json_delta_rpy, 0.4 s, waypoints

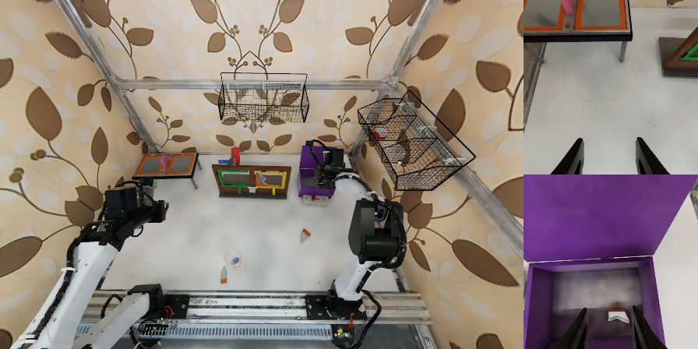R 499 -336 115, 64 -7 -76, -10 -99 1, 39. L 288 318 199, 71 0 -71, 0 -100 0, 45. Camera -55 -54 801, 63 0 -78, 0 -100 0

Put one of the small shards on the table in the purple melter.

{"right": {"position": {"x": 4.8, "y": 2.1, "z": -15.4}, "rotation": {"roll": 0.6, "pitch": 1.0, "yaw": 1.7}}, "left": {"position": {"x": -0.3, "y": -0.5, "z": 0.1}, "rotation": {"roll": 0.1, "pitch": 0.4, "yaw": -0.2}, "grip": 0.47}}
